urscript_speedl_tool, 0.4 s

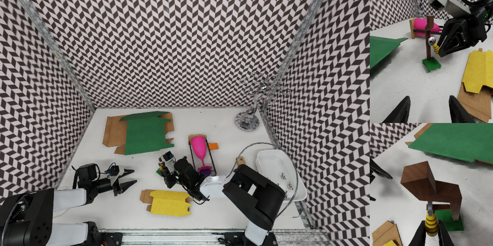R -110 741 314, -75 49 44, 62 30 73, 17. L -244 729 283, 88 27 39, 41 -2 -91, 50. Camera 797, -1 77 64, 100 1 0

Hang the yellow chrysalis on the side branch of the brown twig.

speedl(in_tool([-0.010, 0.015, 0.007, 0.00, 0.00, 0.00]), a=5) # right
rq_move(216) # right
speedl(in_tool([0.000, 0.000, 0.000, 0.00, 0.00, 0.00]), a=5) # left
rq_move(116) # left
